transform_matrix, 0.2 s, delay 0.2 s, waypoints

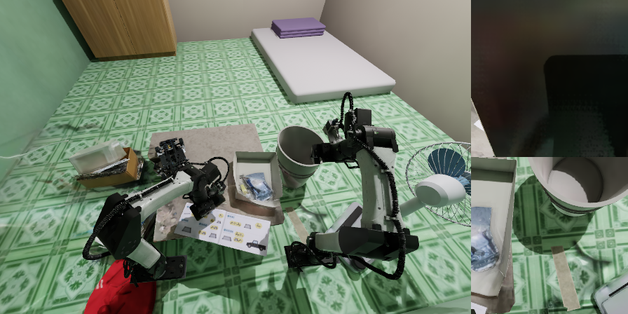R 276 -355 313, 47 2 -88, -2 -100 -3, 94. L 212 130 99, 0 2 -100, -86 -51 -1, 76. Camera -117 8 849, 62 -4 -79, -8 -100 -1
right matrix: 0.885 -0.016 0.466 0.276 -0.028 -0.999 0.017 -0.355 0.465 -0.028 -0.885 0.313; gripper: 0.094
left matrix: 0.511 -0.860 -0.002 0.212 -0.859 -0.511 0.020 0.130 -0.018 -0.009 -1.000 0.099; gripper: 0.076

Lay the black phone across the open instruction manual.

right matrix: 0.885 -0.017 0.466 0.275 -0.028 -0.999 0.018 -0.355 0.466 -0.029 -0.885 0.313
left matrix: -0.120 -0.993 0.010 0.176 -0.988 0.120 0.098 0.062 -0.098 0.001 -0.995 0.073; gripper: 0.035
